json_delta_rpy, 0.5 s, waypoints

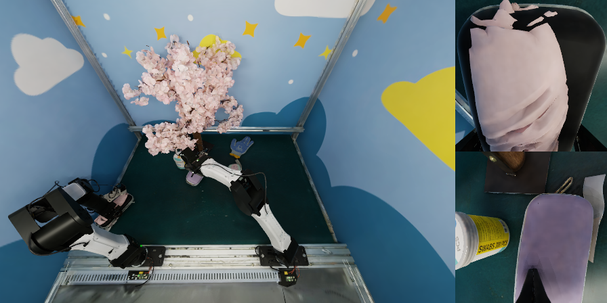R 417 113 76, 53 22 -82, -27 -87 -41, 0. L 189 503 28, 4 -1 -100, -43 -90 0, 83. Camera -52 -54 803, 63 -2 -78, -1 -100 2

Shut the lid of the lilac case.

{"right": {"position": {"x": 0.9, "y": 3.7, "z": -26.6}, "rotation": {"roll": -3.8, "pitch": 1.5, "yaw": -1.5}}, "left": {"position": {"x": 0.2, "y": 0.2, "z": 0.1}, "grip": 0.46}}
